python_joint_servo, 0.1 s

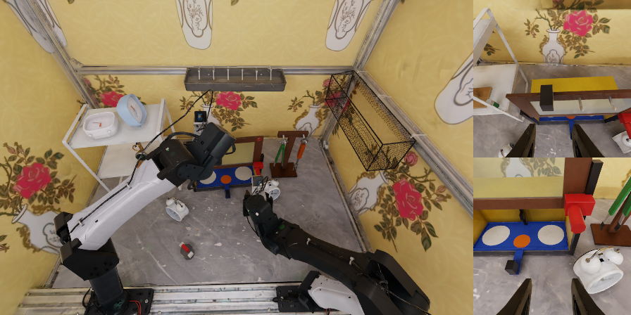R joints 42 71 31 11 31 19, 319 -137 144, 90 11 -42, 11 -99 -2, 40. L joints -53 109 125 -67 -47 -38, 366 26 350, 85 9 -52, 7 -100 -5, 39. Camera -63 -63 801, 65 -2 -76, -2 -100 1
right.servo_j([0.732, 1.242, 0.533, 0.188, 0.547, 0.324])
right.gripper.move(0.040)
left.servo_j([-0.933, 1.907, 2.188, -1.163, -0.817, -0.658])
left.gripper.move(0.039)

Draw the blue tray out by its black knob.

right.servo_j([0.884, 1.519, 0.646, 0.193, 0.654, 0.505])
left.servo_j([-0.930, 1.885, 2.188, -1.165, -0.836, -0.682])
left.gripper.move(0.040)
